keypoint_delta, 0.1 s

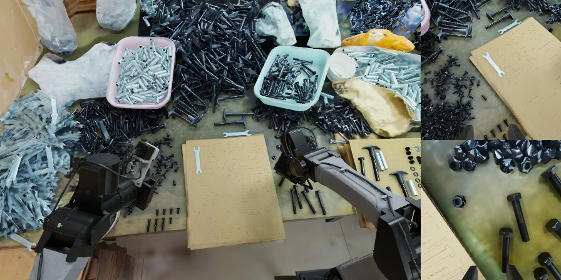R 252 802 320, 2 95 31, 86 14 -50, 28. L -152 600 227, 37 69 63, 86 1 -51, 34. Camera 870, -1 88 48, 100 1 0

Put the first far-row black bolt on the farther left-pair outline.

R499508498513502496505498500 L499504488519496482519497498
